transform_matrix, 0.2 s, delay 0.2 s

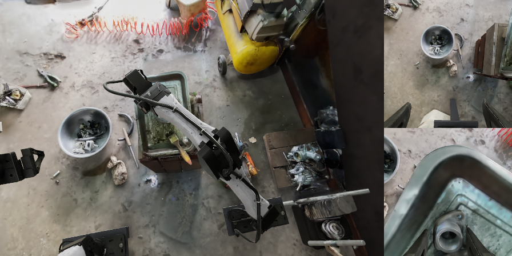R 506 34 411, 49 13 -86, 49 -86 15, 45. L 275 338 643, 48 1 -88, 0 -100 -1, 92. Camera 109 -66 1156, 31 -6 -95, -18 -98 0
right matrix: 0.719 0.493 0.490 0.506 0.498 -0.857 0.131 0.034 0.485 0.150 -0.862 0.411; gripper: 0.045
left matrix: 0.877 0.003 0.481 0.275 -0.003 -1.000 0.011 0.338 0.481 -0.011 -0.877 0.643; gripper: 0.092

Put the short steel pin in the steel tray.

right matrix: 0.704 0.495 0.509 0.511 0.495 -0.856 0.148 0.037 0.509 0.148 -0.848 0.424
left matrix: 0.876 0.003 0.482 0.275 -0.002 -1.000 0.010 0.338 0.482 -0.010 -0.876 0.643
